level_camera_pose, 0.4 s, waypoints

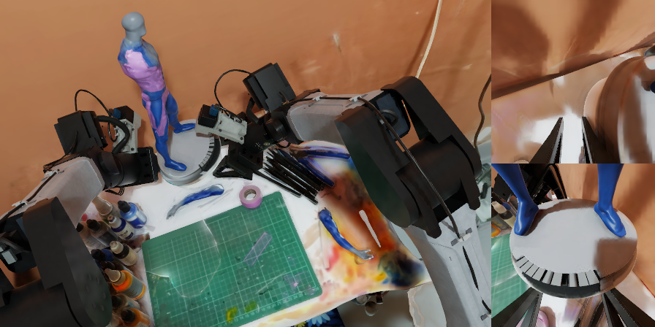R -170 633 444, -83 56 3, 6 3 100, 77. L -312 628 440, 14 79 59, 99 -15 -4, 27. Camera 698, -15 82 55, 98 18 0
R458658361417556503506503600077 L422657360514579559599485496027

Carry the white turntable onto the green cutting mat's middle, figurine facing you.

R455652355414552500501502600076 L430653360523577559597480488028
